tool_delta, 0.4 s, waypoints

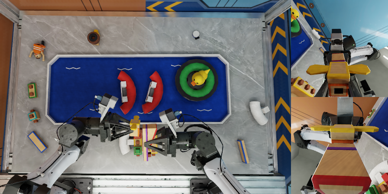R 13 676 -86, -100 2 -3, 1 90 43, 31. L -47 657 -38, 100 -7 -3, -8 -90 -43, 31. Camera 860, 1 100 10, 100 -1 0

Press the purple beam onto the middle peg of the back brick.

R494501499500497502469 L508495499502505499469
